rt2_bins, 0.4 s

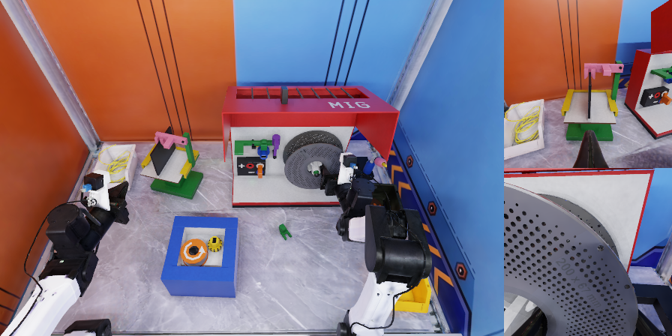R 485 -331 159, 99 10 -9, 10 -100 -1, 74. L 338 268 257, 96 -26 -8, -26 -97 -1, 0. Camera -127 -58 873, 65 -1 -76, -1 -100 0

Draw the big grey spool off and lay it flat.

0 128 128 128 128 128 128 93 128 128 128 128 128 128 255
